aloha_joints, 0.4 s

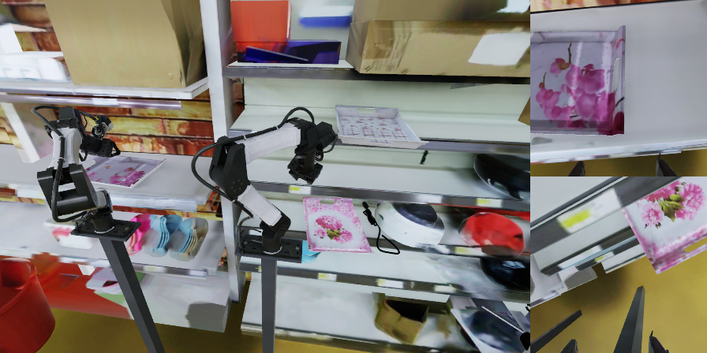R joints -46 53 57 -74 -18 -17, 164 -402 383, 45 -1 -89, -38 -91 -18, 43. L joints 36 33 50 -62 29 28, 187 349 430, 78 -2 -62, -5 -100 -4, 43. Camera -628 -389 855, 85 14 -50, 16 -99 0
[0.633, 0.577, 0.868, -1.081, 0.501, 0.496, 0.47, -0.804, 0.933, 0.993, -1.297, -0.320, -0.302, 0.47]

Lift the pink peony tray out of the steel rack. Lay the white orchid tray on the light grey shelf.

[0.328, 0.671, 0.816, -0.999, 0.159, 0.318, 0.46, -1.000, 0.985, 0.757, -1.074, -0.448, -0.253, 0.46]
